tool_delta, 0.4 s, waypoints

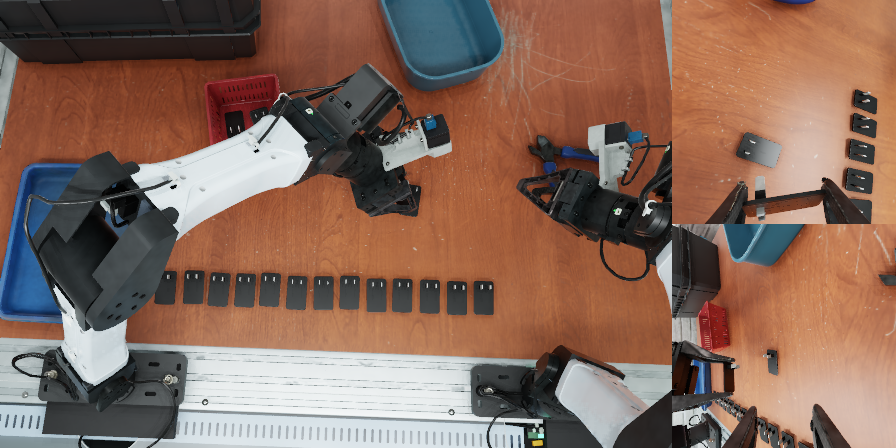R 282 734 249, -60 63 49, 68 73 -11, 38. L 108 767 259, 62 78 -8, 21 -26 -94, 50. Camera 855, 2 96 26, 100 -2 0

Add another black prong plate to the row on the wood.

R467460538539481507500 L508511485477536532494
